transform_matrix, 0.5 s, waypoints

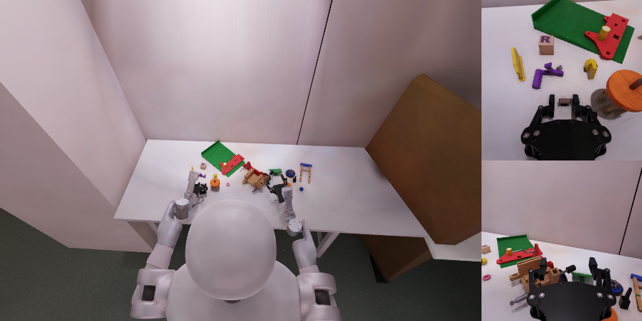R 558 -166 130, 95 29 13, 28 -96 6, 69. L 582 228 16, 85 -16 -51, -18 -98 0, 29. Camera -122 -31 1109, 63 4 -78, 4 -100 -1
right matrix: -0.139 0.282 0.949 0.558 0.019 -0.958 0.287 -0.166 0.990 0.058 0.128 0.130; gripper: 0.069
left matrix: 0.498 -0.179 0.848 0.582 -0.089 -0.984 -0.155 0.228 0.862 0.002 -0.506 0.016; gripper: 0.029

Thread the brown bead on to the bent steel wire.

left matrix: 0.488 -0.185 0.853 0.584 -0.091 -0.983 -0.161 0.228 0.868 0.001 -0.496 0.018; gripper: 0.005
